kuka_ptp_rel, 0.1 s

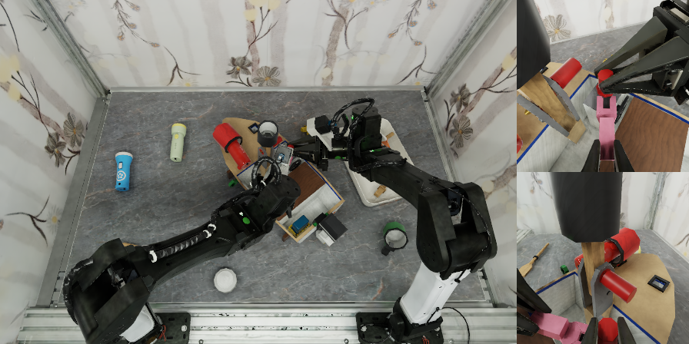R joints 13 110 72 12 -69 -28, 413 -52 172, 10 98 -18, 99 -10 0, 17. L joints -54 97 62 1 -27 -18, 344 -22 161, 80 -32 -51, -38 -93 -2, 14. Camera 2 36 858, 45 0 -89, 0 -100 0

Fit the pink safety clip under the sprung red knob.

R: GRIP(0.0)
L: PTP_REL {A1 -0.05, A2 -0.03, A3 -0.01, A4 -0.03, A5 -0.15, A6 -0.03}
L: GRIP(0.0)
